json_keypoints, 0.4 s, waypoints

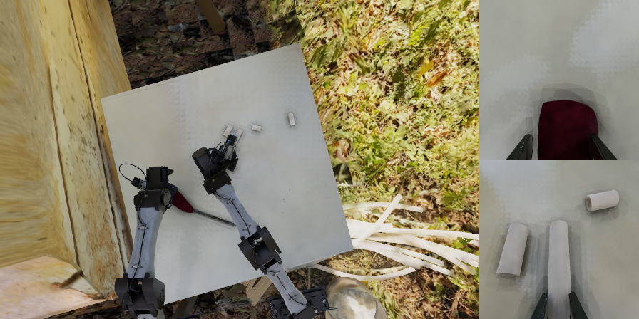R 614 -106 14, 62 -48 -61, -61 -79 0, 17. L 482 176 26, 12 14 -98, 78 -62 1, 47. Camera 396 -93 1056, 15 -3 -99, -20 -98 0
{"right": {"points": [539.5, -47.6, 87.5, 625.8, -91.0, 13.9, 602.8, -120.5, 13.9]}, "left": {"points": [467.5, 159.3, 143.7, 508.4, 154.8, 26.0, 455.6, 196.9, 25.5]}}

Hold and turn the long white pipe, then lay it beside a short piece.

{"right": {"points": [538.5, -48.8, 85.4, 630.1, -86.6, 12.2, 595.1, -130.5, 12.6]}, "left": {"points": [466.4, 160.1, 140.7, 508.7, 155.1, 22.7, 451.3, 200.7, 23.0]}}
